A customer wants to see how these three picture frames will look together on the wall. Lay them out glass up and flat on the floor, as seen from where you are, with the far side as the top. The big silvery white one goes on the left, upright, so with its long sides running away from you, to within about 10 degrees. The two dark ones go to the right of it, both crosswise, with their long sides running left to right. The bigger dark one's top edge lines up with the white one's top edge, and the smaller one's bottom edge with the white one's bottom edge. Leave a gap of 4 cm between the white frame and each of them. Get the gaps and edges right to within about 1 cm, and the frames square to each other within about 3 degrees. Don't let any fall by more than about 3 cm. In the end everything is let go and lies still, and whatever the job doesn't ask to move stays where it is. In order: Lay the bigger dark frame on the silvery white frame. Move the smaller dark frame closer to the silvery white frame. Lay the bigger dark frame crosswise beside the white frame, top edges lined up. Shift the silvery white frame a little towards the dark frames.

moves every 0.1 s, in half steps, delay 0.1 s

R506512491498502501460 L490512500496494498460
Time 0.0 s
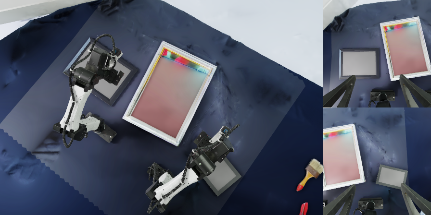C581 R560791257531588536579497439094 L447791341529587540581500441094

R511524480496502505460 L482524498490486497460
R521542463496504508471 L464544498484474494479
R528550453496504508491 L458552496480464489500
R529554450496502508495 L452552495481458487500
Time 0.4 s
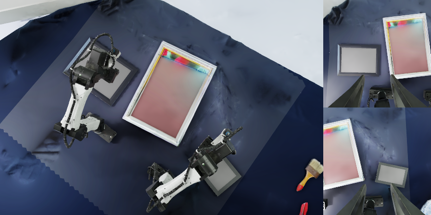C581 R562797253528591532577499436049 L443797341525590536585497447055

R528550453496498505500 L455548492484456484500
R528546453496496505500 L459546494486456483500
R528548453496496505500 L459548494484456484500
R531552454495496506500 L460548496484454484500
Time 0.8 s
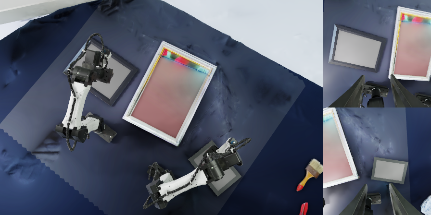C581 R567807242523594526573500432046 L433809340519594528595489472055

R532560455493498507500 L460550496485454486500
R534564454494498509500 L460552496486452488500
R534566454494498509500 L458552496486452488500
R534564451494498509500 L457552498487452489500
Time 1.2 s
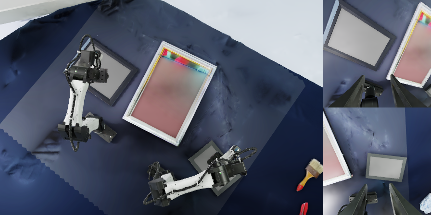C581 R571816234519596521571501430046 L426818339516596523599486493055

R534564454493498510500 L457552498487452492500
R534564451493498510500 L459554497487452492500
R533564450491500509500 L457558498487450495500
R532566445490500510500 L453564499483450497500
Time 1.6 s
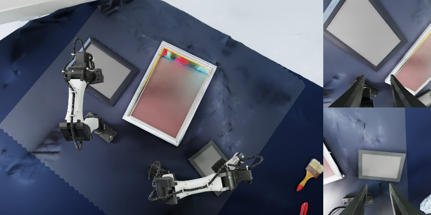C581 R577826226514598517569503428046 L419827338513597519597484518055

R530566442487500509500 L451568500482450498500
R532568441485502510500 L448570500483448500500
R529570438485502510500 L447568498482448503500
R531570436485502510500 L444568498485448506500
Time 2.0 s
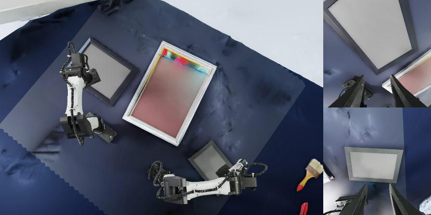C581 R583837217509599512566503425046 L411838337510599512588485545055

R528570436485502510500 L442568497483448507500
R516550454489500508500 L458548496487462506500
R514544458489500508500 L460544496490464507500
R511540460490500510500 L465540495490466507500
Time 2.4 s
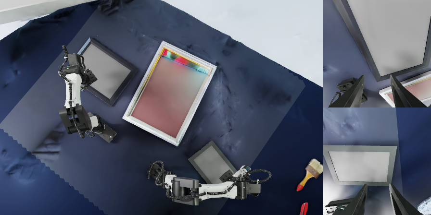C581 R587845210506600507564502423046 L405846337507599508578490562055

R513544459491502511500 L461546491487464506500
R508532467491500509500 L470536489489474505500
R511522470492500506500 L475530489490478507500
R511514475492498503500 L477526489492480506500
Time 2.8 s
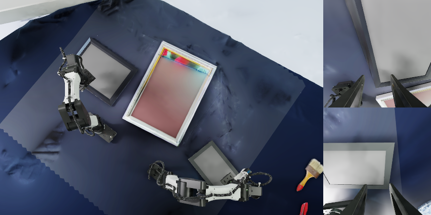C581 R589852206502600505562502422046 L401851338504600506570493572055

R510518473493500505500 L476528487489480505500
R511516475493500505500 L478528483488480504500
R511512477493500505500 L481524484491482504500
R511510477493500505500 L483522483491484504500
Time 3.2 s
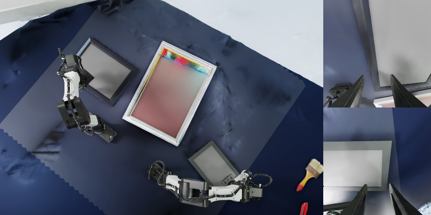C581 R590855204501600503562502421046 L399854338502600505564495576055

R511508477493500505500 L483522483490484503500
R510510476493500505500 L483524483488484504500
R508506480495498503500 L486520483490486503500
R504502485 L490514483490490503500
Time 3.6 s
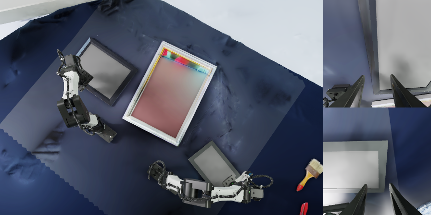C581 R591856202500600501561501421046 L397856338501600504560496580055

R504498488 L492510481491492501500
R503498490 L494510482491494501500
R502498489 L494510482491494501500
R502498489 L494510482491494501500
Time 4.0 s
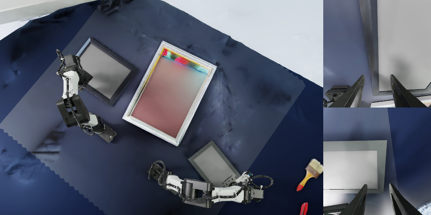C581 R591857201500600501562501421046 L397856339501600504559496581055

R499498491 L496508483491496501500
R494500495 L497506485494496502500
R492502499 L500502490
R490502500 L501500492
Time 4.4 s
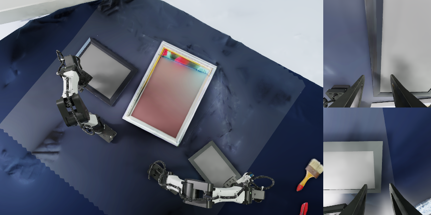C581 R593856200501600500562499422046 L396857337500600502557499582055

R491500501 L501498494
R494500502 L502498496
L502498496
L502498496
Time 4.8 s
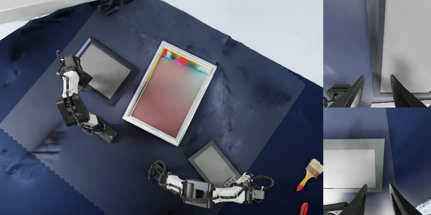C581 R592857200499600500562500422046 L396857337499600501557500582055

L502498496
L502498496
L502498496
L502498496
hold
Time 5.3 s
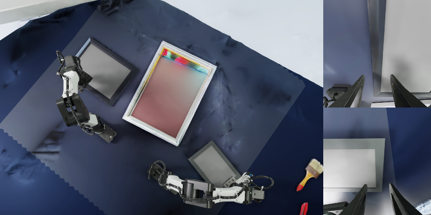C581 R591857200499600500562500422046 L396857337499600500557500582055

hold
hold
hold
R502508499 L500506500
R502516496 L502516499
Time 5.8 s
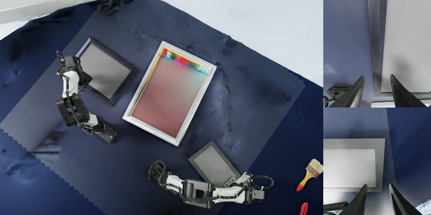C581 R591857200499600500562500422046 L396858336500600500557500582055

R502528496 L500526500
R504536495 L499530508
R504538495 L494530519508502501500
R499532496 L493524525508502501500
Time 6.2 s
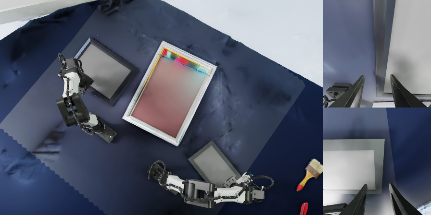C581 R592859200498600500562501422046 L397860333501600497557502582055

R498530497 L493524525508502501500
R496530498 L492526523507502503500
R496534498 L493528522506502501500
R494534499 L493530522506502501500
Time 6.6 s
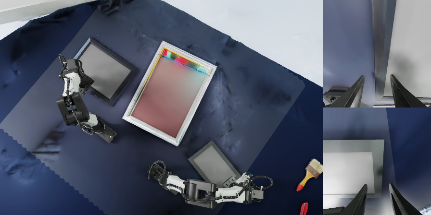C581 R592861199499600500562500421046 L397863333500600497557502582055

R496534498 L493530522507502503500
R496528498 L494524519508500501500
R497522500 L495518521508502501500
R496518498 L493512522507502503500
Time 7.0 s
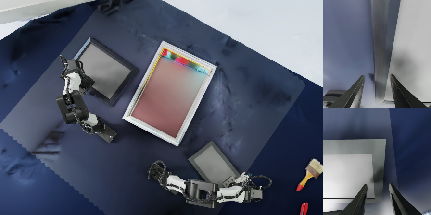C581 R592864199499600500562501421046 L397866333500600497557502582055

R496516498 L493510522506500501500
R494516499 L495510521
R494516499 L495510521506502501500
R494514499 L494508519506502501500
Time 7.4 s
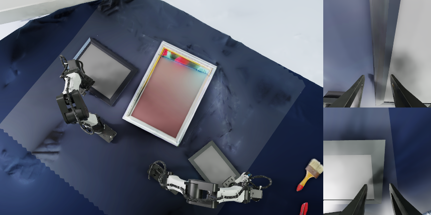C581 R592865199499600500562500421046 L397866334500600498557502582055

R497508500 L494508516
R499504498 L494508516
R497504500 L494508516
R497504500 L494508516
R497504500 L494508516
R497504500 L494508516
R497504500 L494508516
R497504500 L494508516
R497504500 L494508516
R497504500 L494508516
R497504500 L494508516
R497504500500500500460 L494508516506500501460
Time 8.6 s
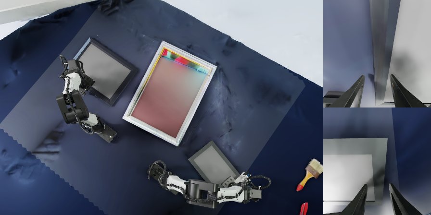C581 R592866199499600500562501421046 L397866334500600498557502582055

R497504500500500500460 L494508516506500501460
R501502494496502498475 L495506511503500500463
R499502496497500500482 L495506503498500501471
R498502497497500500482 L495506503498500501471
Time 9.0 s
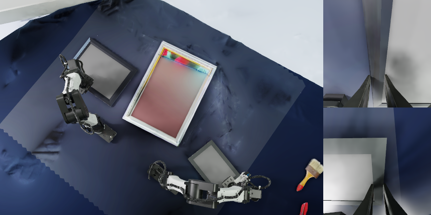C581 R592866200498600501562502422020 L397866335501600500557500582029

R498502497497502500482 L497506502498500501471
R498496497 L495494503
R498490497 L497484502
R498480497 L496468505
R500470497 L495452506
R500472497 L495448506
R502472496 L499448506
R500472497 L501450509
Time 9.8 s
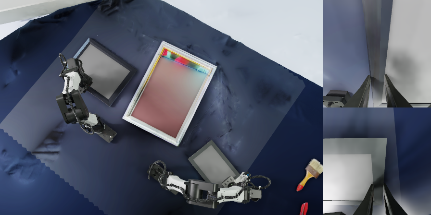C581 R592866200498600501562502422020 L396864335499600498557503582029

R502472496 L504448509506500498490
R500472497 L504446509508500497490
R502472496 L505448511509500499490
R500472497 L505450514510500497490
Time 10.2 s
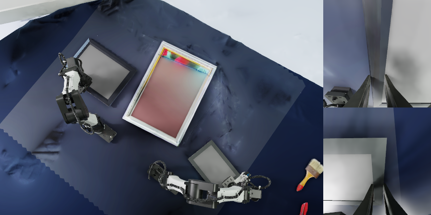C581 R591866200498600501562502422020 L396863334499600495557505582029

R502474499 L504454517510500497490
R503476500 L506456518513500498490
R504480502 L504458519513500498490
R505488507 L504460519513500498490
